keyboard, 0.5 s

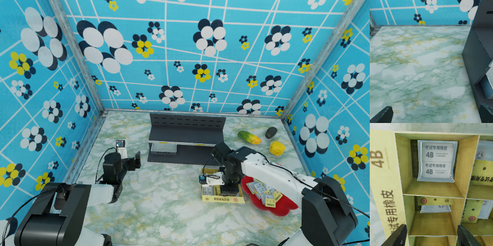R 188 731 295, -2 100 1, 1 -1 100, 55. L -244 715 448, 1 40 92, 100 -1 -1, 93. Camera 797, 2 74 67, 100 -3 0

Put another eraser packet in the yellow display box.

R> d58 r29 w1 k2 e23 j2 x1
